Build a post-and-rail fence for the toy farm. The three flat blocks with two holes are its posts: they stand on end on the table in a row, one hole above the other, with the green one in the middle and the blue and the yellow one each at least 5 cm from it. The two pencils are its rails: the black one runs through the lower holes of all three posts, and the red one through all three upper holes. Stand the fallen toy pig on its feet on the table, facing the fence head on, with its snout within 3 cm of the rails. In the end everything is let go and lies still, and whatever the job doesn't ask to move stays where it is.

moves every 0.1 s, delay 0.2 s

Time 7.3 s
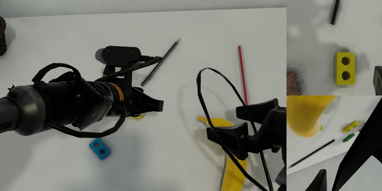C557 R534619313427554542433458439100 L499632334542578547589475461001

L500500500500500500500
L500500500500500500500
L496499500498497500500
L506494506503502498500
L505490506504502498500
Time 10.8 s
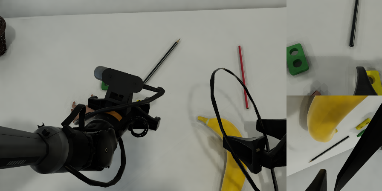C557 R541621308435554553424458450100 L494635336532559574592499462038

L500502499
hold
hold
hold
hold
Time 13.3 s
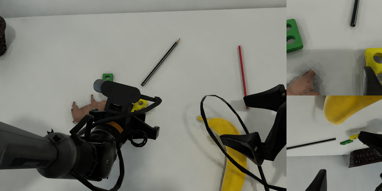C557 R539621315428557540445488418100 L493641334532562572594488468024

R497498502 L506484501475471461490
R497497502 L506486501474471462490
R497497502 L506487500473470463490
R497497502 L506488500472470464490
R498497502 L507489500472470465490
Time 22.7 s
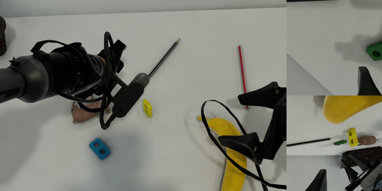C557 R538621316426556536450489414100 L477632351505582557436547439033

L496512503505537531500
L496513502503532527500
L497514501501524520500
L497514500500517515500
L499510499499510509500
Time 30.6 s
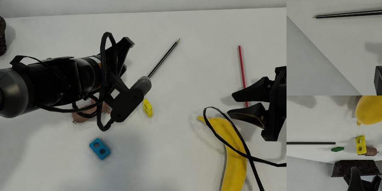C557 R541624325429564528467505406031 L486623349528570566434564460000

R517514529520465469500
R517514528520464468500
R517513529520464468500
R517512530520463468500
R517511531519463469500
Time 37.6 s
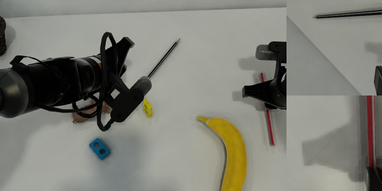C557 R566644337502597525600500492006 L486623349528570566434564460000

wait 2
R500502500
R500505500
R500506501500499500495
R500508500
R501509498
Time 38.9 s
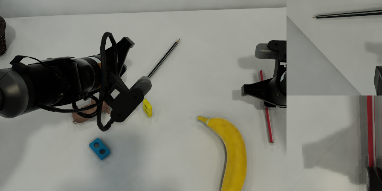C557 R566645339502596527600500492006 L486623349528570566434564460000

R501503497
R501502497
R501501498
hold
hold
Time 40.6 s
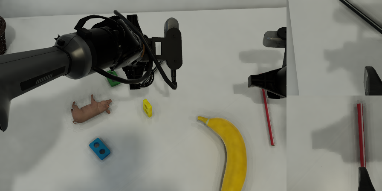C557 R566633339501594535600502493021 L496628360510584553509553415021

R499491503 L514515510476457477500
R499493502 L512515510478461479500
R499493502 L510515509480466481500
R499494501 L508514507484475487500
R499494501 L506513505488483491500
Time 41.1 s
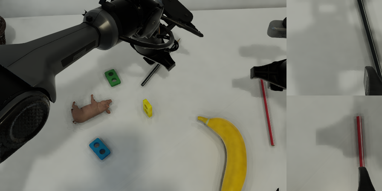C557 R566629341500592539600503493021 L503633364511594533568517429021

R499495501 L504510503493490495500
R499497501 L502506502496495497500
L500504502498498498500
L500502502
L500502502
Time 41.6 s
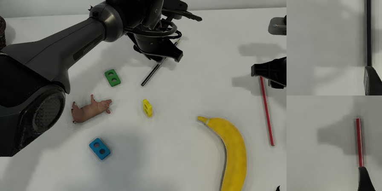C557 R566627341500592540600503493021 L505636365515596524582502442021

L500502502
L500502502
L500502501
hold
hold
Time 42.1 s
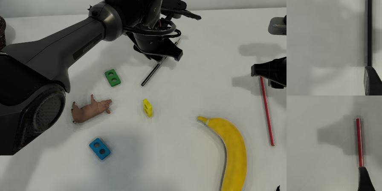C557 R566627341500592540600503493021 L505637365516596523582500443021

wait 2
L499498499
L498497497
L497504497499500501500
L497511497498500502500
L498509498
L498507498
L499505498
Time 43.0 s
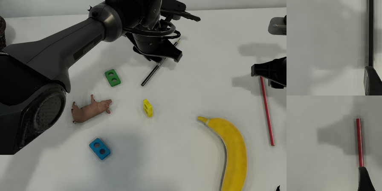C557 R566627341500592540600503493021 L504638365515596522582500443021

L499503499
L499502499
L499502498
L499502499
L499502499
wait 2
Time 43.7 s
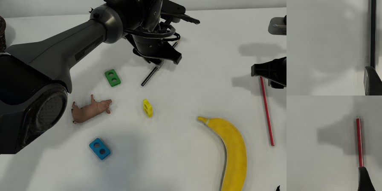C557 R566627341500592540600503493021 L504639365514597521582500443021

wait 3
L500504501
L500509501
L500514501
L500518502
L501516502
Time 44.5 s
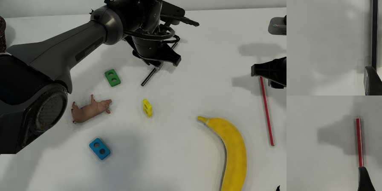C557 R566627341500592540600503493021 L504640364514597520582500443021

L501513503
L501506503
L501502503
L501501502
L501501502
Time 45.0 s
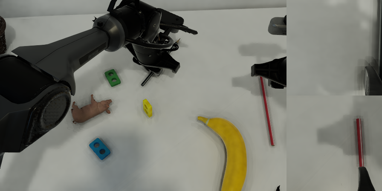C557 R566627341500592540600503493021 L503646364514597520582500443021

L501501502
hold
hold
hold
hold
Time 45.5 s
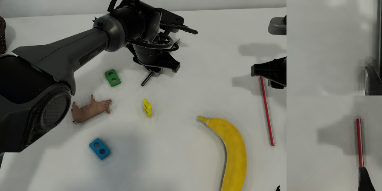C557 R566627341500592540600503493021 L504646365514597521582500443021

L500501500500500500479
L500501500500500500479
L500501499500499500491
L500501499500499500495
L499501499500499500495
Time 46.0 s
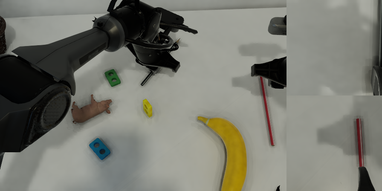C557 R566627341500592540600503493021 L504646365514597522582501443006

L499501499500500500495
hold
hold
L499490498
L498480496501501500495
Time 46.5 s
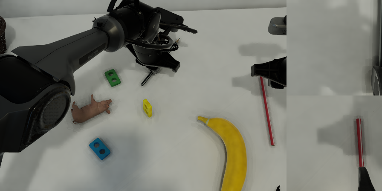C557 R566627341500592540600503493021 L504646365515596522583500444006

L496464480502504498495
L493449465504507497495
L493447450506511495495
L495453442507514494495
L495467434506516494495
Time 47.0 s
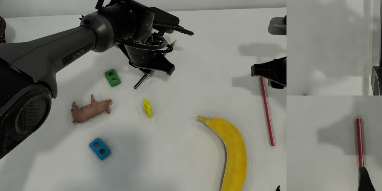C557 R566627341500592540600503493021 L500638357515597521581501441006

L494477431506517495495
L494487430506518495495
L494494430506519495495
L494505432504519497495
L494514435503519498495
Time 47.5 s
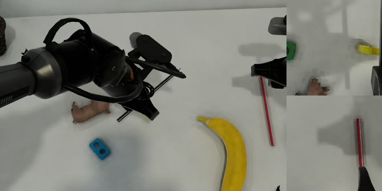C557 R566627341500592540600503493021 L494630327523595522565502424006

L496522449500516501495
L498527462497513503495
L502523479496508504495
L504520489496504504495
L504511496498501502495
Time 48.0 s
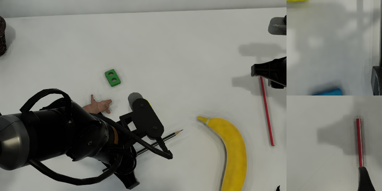C557 R566627341500592540600503493021 L490640303525596515545502411006

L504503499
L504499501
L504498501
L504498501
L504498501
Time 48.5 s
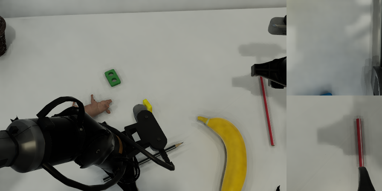C557 R566627341500592540600503493021 L490644301522597511544501410006

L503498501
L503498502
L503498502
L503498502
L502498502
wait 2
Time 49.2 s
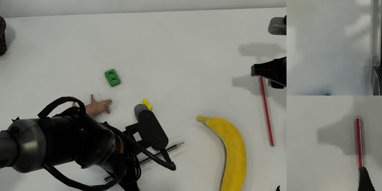C557 R566627341500592540600503493021 L491644301522597512543501410006

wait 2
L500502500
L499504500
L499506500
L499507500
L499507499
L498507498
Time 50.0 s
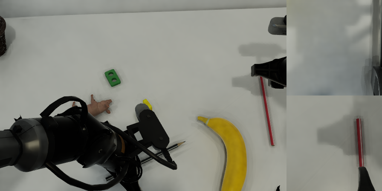C557 R566627341500592540600503493021 L492644302523597512544501410006

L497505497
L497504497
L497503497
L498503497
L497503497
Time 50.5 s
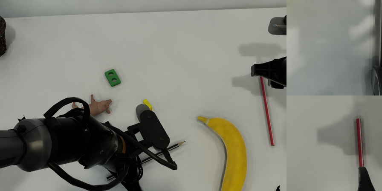C557 R566627341500592540600503493021 L492646302523597512544501410006

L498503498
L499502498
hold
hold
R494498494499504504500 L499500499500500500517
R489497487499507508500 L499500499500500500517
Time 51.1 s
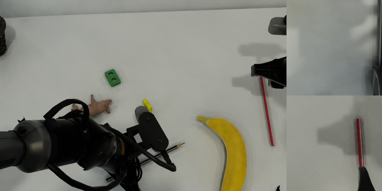C557 R566627341500592540600503493021 L491646302523597512544501410006

R483496479496518517500 L500500500500501500511
R479497474493527525500
R478498473490533530500 L499489500
R479498474488536531500 L499477500
R480498475487537532500 L505467520501496498500
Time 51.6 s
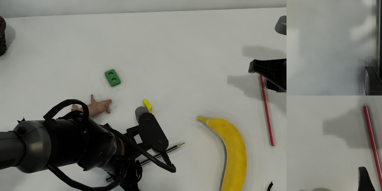C557 R560625336491592539594520474021 L491646301523597512543501410021

R483498476486538532500 L511460542503493497500
R484498477485537532500 L515464561503492498518
R484498478484536532500 L515471569501492500518
R484498478482536532500 L511484562499494502509
R483498479482535532500 L508491553498496503500
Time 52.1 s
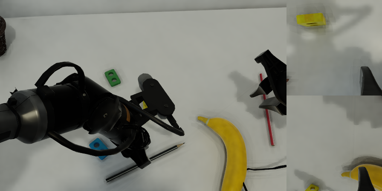C557 R553623328472590534559544432021 L495636312525596515548501412029

R483498479481535532500 L505497537498498503500
R483497480480534532500 L503501525498499503500
R484497480479533533500 L500500513
R484497481479533533500 L499499507
R484497481478532533500 L498497504
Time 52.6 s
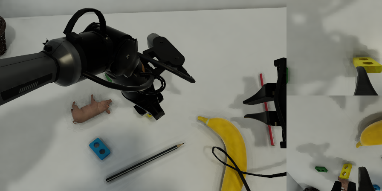C557 R546621320451580535493536407021 L500633332522596514555499416038

R483497481477532534500 L498496503
R483497481477530534500 L498496503
R484497482477529534500 L498496503
R485498484479525531500 L498497503
R487499486480521527500 L499498502
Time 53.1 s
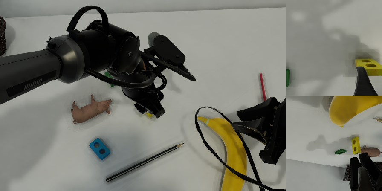C557 R539619313435565540445495417021 L500633333522597513554500416038

R490500489484515520500
R492501491487510515500
R494501493492505510500
R495501495495503506500
R496501495496501504500
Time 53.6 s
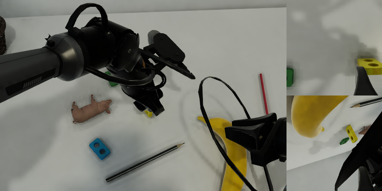C557 R536619309429555544432463437021 L499633334521597514554500416038

R497502496497501503500
R497502496497501503500
R497502496497500503500
R498502496498500502500
R498501497
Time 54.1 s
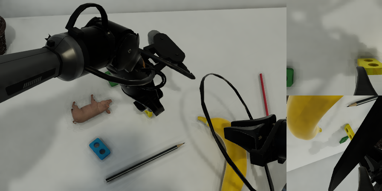C557 R535619309428554545432460439021 L499633334521597514554500416038

R499501498
hold
hold
hold
hold
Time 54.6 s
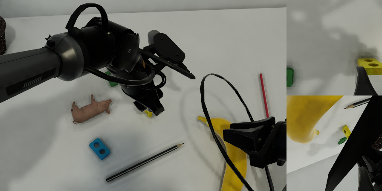C557 R535619308428553544432458439021 L499633334521597514554500416038

L500505500
L500510500
L500515500
L500520501
L500519500
L500515501
L501509500
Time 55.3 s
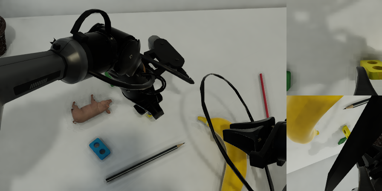C557 R535619308428553544433458439021 L499637334520597513554500416038

L501505500
L501503500
L501502500
L501502499
L501502499
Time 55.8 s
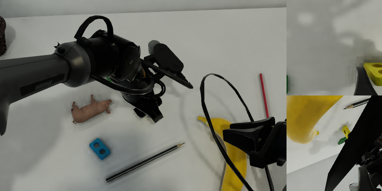C557 R535619308428553544433458439021 L499640334520597513553501415038

hold
hold
hold
hold
hold
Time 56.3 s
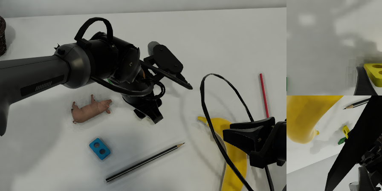C557 R535619308428553544433458439021 L499640334521597514554501416038

L500499500500501500462
L500499500501501500462
L500500500501501500476
L500500500500500500476
L500500500500500500476
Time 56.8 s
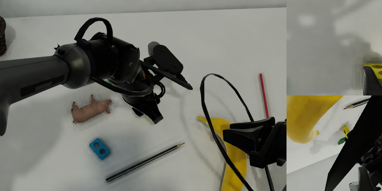C557 R535619308428553544433458439021 L499640334521597514554501416025

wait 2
L501491501501500499490
L503482501502500499490
L521474509503501498490
L537467516503501497490
L551475521
L556490521499500500490
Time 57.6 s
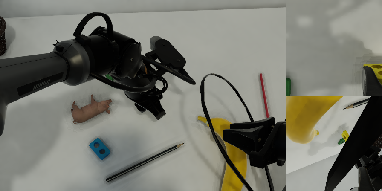C557 R535619308428553544433458439021 L502636336523596516553501415025

L547507517497499503490
L537516513496498504490
L522518507496498504490
L512517504497499504490
L504510502498499503490
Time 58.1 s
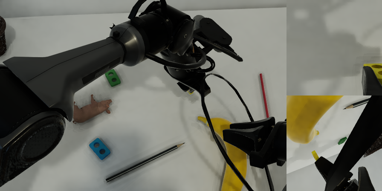C557 R535619308428553544433458439021 L523634344524596516553500415025

L501503501
hold
L500498500
L500498500
hold
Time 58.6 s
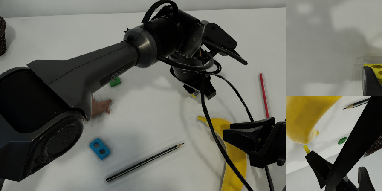C557 R535619308428553544433458439021 L525638345522597514554500416025

hold
hold
hold
hold
hold
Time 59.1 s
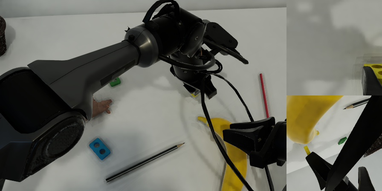C557 R535619308428553544433458439021 L525638345521597514554500416025

hold
L500502500
L500503500
L500506500
L500507500
L501508500
L501508501
L501506501
L500504501
L501503501
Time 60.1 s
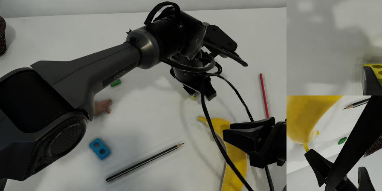C557 R535619308428553544433458439021 L525640345521597513554500416025

L501502501
L501502501
L500502500
hold
hold
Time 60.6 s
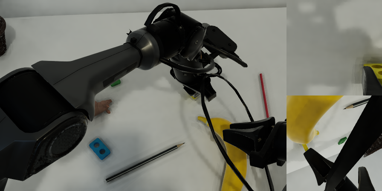C557 R535619308428553544433458439021 L525640345521597514554500416025

hold
hold
L500500500500500501516
L500501500499500501516
L500500499499500501512
hold
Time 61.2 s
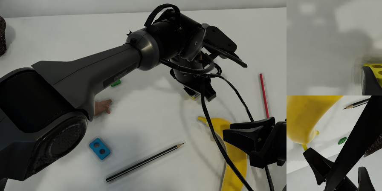C557 R535619308428553544433458439021 L525641345521597514554500416032

L500498500
L500498500
hold
hold
hold
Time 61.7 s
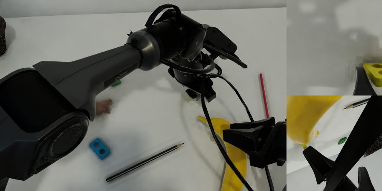C557 R535619308428553544433458439021 L525641345520597513554500416039

L500488500
L500477500
L478476506502505504500
L455478511505510507500
L445486514509524513500
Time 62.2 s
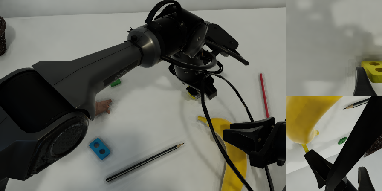C557 R535619308428553544433458439021 L525638345520597513554500416039

L444494516511535517500
L452499515511542519500
L458501513511545519500
L462501513510546519500
L464500512509547519500
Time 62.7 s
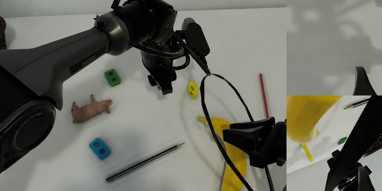C557 R535619308428553544433458439021 L505635349506598517516515403039

L464500513507546519500
L464501513506546520500
L466502512505545520500
L466503511503545520500
L470504510502540518500
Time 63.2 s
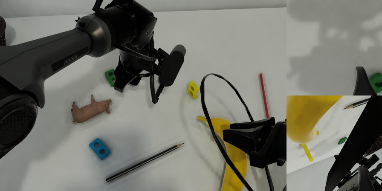C557 R535619308428553544433458439021 L490636353493597524449517416039

L474504509501535516500
L480504507500525512500
L485503506500518508500
L491502504500510504500
L494501502501506502500
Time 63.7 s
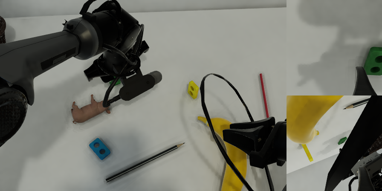C557 R535619308428553544433458439021 L480639356485594529414502450039

L497501501
L497501501
L498499501
L498499500
L498499501
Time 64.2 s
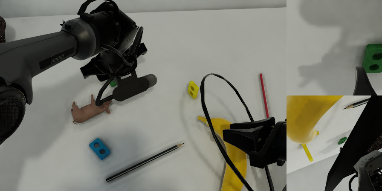C557 R535619308428553544433458439021 L479639356484594530411499455039

L498499501
L499498501
hold
hold
hold
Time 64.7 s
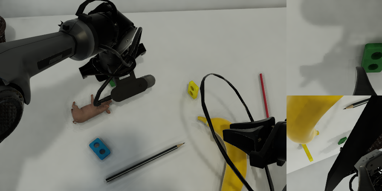C557 R535619308428553544433458439021 L478639357484594531410500456039

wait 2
L500505500
L500509500
L500515500
L500519500
L500520500
L500519499
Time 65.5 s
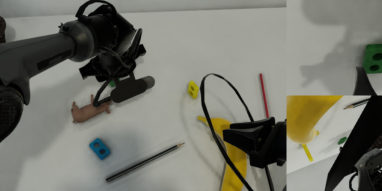C557 R535619308428553544433458439021 L478641357485593532410501457039

L500514499
L500510499
L500507499
L500507499
L500505499
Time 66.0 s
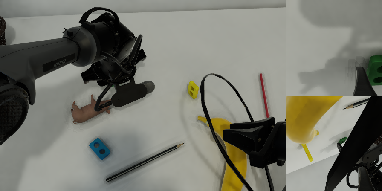C557 R535619308428553544433458439021 L478644357485593532410501457039

L500503499
hold
hold
L500501500499500500461
L500501500500500500461
